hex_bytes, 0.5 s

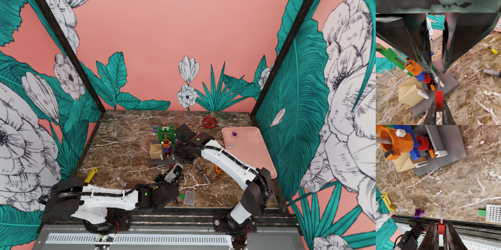R -35 719 368, -41 90 15, 84 43 -34, 16. L -63 749 329, 23 30 93, 83 44 -34, 9. Camera 910, 1 78 63, 100 -2 0

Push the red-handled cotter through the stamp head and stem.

8E8AD37196D78BC6BAD147917B68FF90F82965DFFF
